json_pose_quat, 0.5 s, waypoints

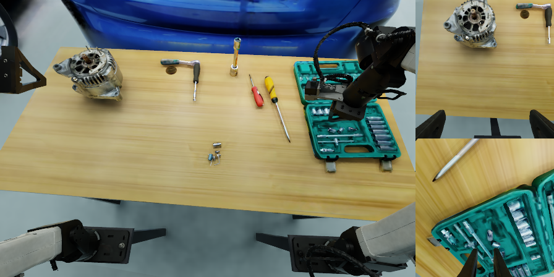R 357 -348 91, 2 -1 -100, 91 -41 2, 19. L 279 357 316, 46 0 -89, -1 -100 -1, 94. Camera 57 -3 575, 41 3 -91, 4 -100 -2
{"right": {"position": [0.357, -0.348, 0.091], "rotation": [0.009, 0.841, 0.541, 0.008], "gripper": 0.019}, "left": {"position": [0.279, 0.357, 0.316], "rotation": [0.003, -0.971, 0.005, -0.238], "gripper": 0.094}}

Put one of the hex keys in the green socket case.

{"right": {"position": [0.282, -0.158, 0.097], "rotation": [-0.002, 0.682, 0.731, -0.006], "gripper": 0.018}}
